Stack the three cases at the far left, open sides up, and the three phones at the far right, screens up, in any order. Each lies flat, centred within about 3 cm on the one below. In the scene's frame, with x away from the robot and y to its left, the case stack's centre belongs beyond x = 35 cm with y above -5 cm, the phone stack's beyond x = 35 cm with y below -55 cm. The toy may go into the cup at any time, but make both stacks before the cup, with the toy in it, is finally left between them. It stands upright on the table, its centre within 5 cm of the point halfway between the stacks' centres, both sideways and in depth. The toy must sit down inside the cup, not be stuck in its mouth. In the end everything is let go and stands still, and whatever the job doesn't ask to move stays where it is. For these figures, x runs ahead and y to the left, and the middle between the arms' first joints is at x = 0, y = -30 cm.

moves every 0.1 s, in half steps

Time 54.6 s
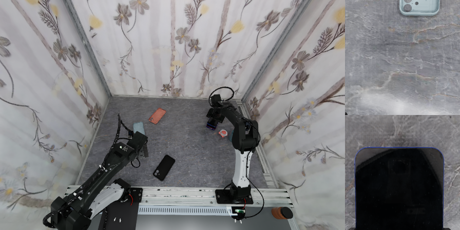C553 R589710408522592533587497451071 L456692331487591539597503525095

R503534510503502500490
R501524511
R502514514506502499504
R503512512
R503506512
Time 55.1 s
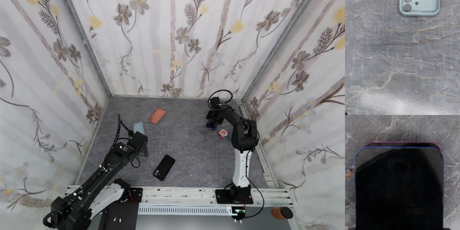C553 R589716407522592532587497450071 L456692331487591539597503525095

R504504511504502498490
R503502510
R504502508503502500504
R505500509
R504500508
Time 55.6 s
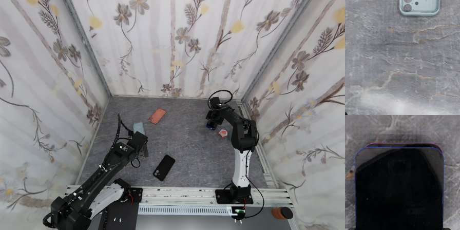C553 R589716407522592532587497450071 L456692331487591539597503525095

R501500508503502500490
R502500507
R501500506502500501504
hold
hold
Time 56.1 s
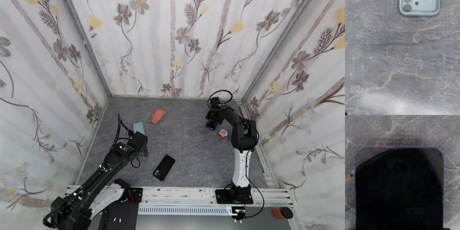C553 R589716408523592533586497450071 L456692331487591539597503525095

R500498497497500500524 L533506500502512497500
R502496491496502499524 L563512501506524495500
R499478479493502499516 L610528489506552495500
R494458465491502498500 L637540480506572495500
R484420455493500499500 L648550473505582496500
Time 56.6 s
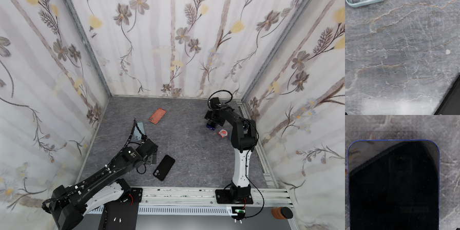C553 R589717406523593529586494449094 L473697326501591542600502494095

R479382451 L649552474506584495500
R471348465507498501500 L632554476504574495500
R470332480517498501500 L621554477502566494500
R479370481514498501500 L582554482500546497500
R490418474506500499500 L552554485497532498500
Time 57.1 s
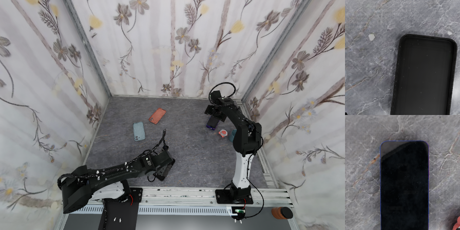C553 R585697403522591534586498449094 L493709320516591538588504453095

R498460470 L529536492498518496500
R498472476 L522518497499512494500
R496470482 L520504500499508494500
R497470485 L516502499499506494500
R495468486 L511504499498506499500
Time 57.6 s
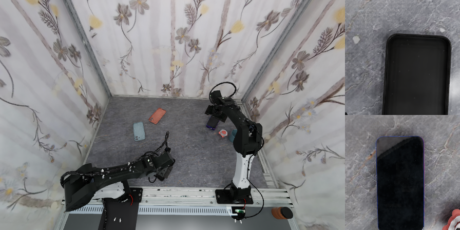C553 R585697402523592532586497449094 L495712319518591538586504450095

R495468486 L510504497
R496468489 L507504498
R498470493 L505502496
R501482496 L504500498
R501494498
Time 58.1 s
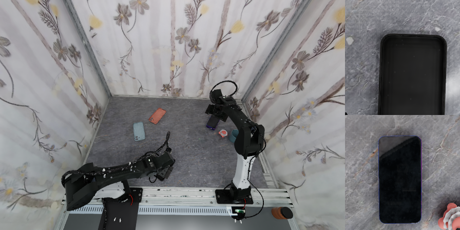C553 R584692400523591533586497449094 L496713319519591536585503448095

hold
R500506500
R499506502
R499506502
R499506502
R500506503
R499506502
R499504502
R502506501
R499504502
R499504502
R499504502
R499504502
R500504500
R500504500
R500504500 L510502503501502496500
R500504500 L524508506502504494500
R500504500 L525522504502504494500
R500504500 L521534499501506496500
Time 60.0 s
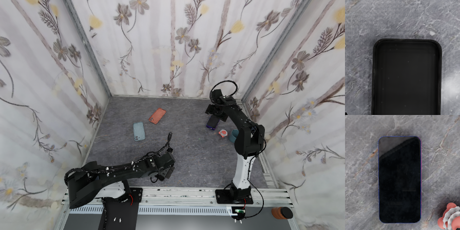C553 R585692400523591533586497449094 L499714319521591536584502447095

R500504500 L510536497500504497500
R499504502 L501536496
R500504500 L500528497500502500500
L498524496
R502504501 L500516497
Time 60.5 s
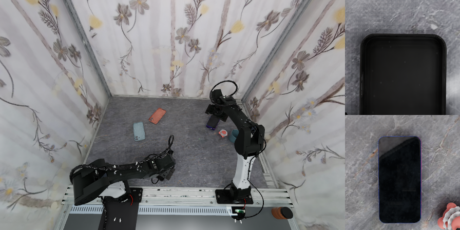C553 R585692400523591533586497449094 L499720319521591536584502446095

L497510498
R500504500 L497508498
L497508498
L494508498
L494508498
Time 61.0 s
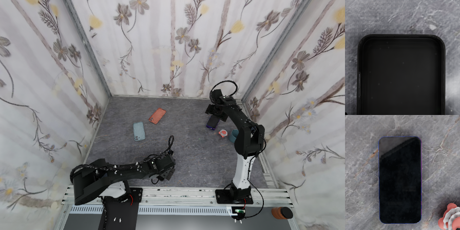C553 R584692400523591534586497449094 L499720319521591536584502445095

L494506498
L498502499
L500500500
hold
L500500500499500502474
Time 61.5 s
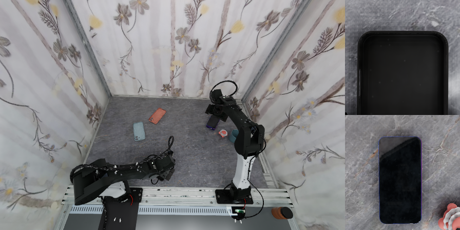C553 R584692400523591534586497449094 L499721319521591536584502445089

L498500499499500502474
L489504494496500505486
L480506490494500511494
L483484489495502509494
L486460489494506508494
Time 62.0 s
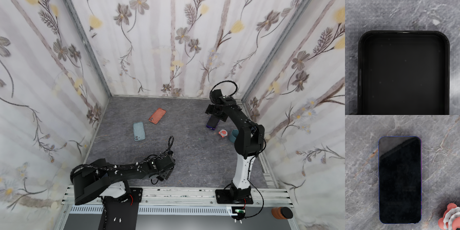C553 R584692400523591533586497449094 L498721318519592535583503445076

L469436527496494505504
L460414568501484496500
L436424609505466494500
L419442622504460495500
L407464623501454498500
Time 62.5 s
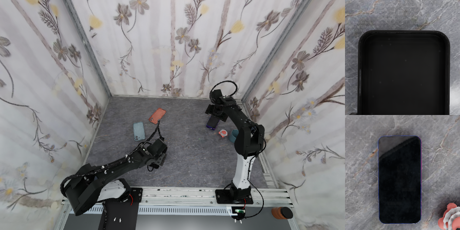C553 R585692400523591533586497449094 L485710336513591540593503464076

L406474625500452500500
L409478627498452499500
L413478630501452498500
L414476634502454497500
L416476635505456496500
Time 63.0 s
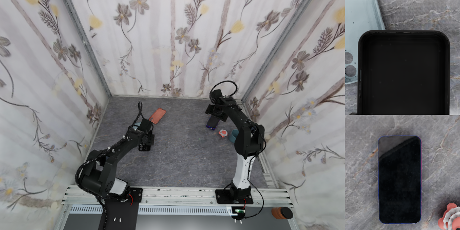C553 R585692400523591533586497449094 L464709361496592539600504501076

L425482624507462498500
L433488610508468496500
L447494591510474497500
L455498581510478497500
L468504564510484497500
